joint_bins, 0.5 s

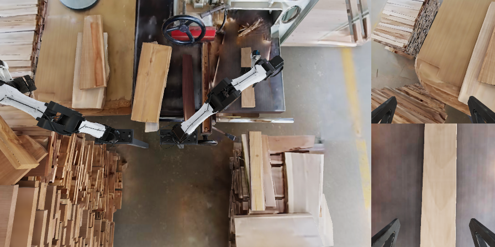R joints -55 138 122 -61 -20 -53, 351 -570 72, 41 2 -91, 1 -100 -2, 94. L joints 67 93 95 -61 18 41, 202 526 260, 47 34 -82, 39 -91 -15, 95. Camera -112 -217 1087, 17 0 -98, 1 -100 0

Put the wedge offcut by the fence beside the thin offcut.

139 72 40 162 130 137 254 128 128 128 128 128 128 255
